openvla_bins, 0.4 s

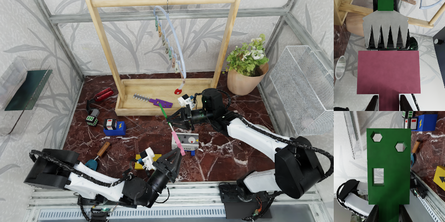R 15 42 732, -97 18 19, 26 57 78, 22. L 39 148 640, 59 -73 36, -24 -58 -78, 23. Camera 867, -3 -56 -83

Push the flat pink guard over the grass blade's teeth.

128 128 128 128 128 128 0 127 126 130 127 130 129 0
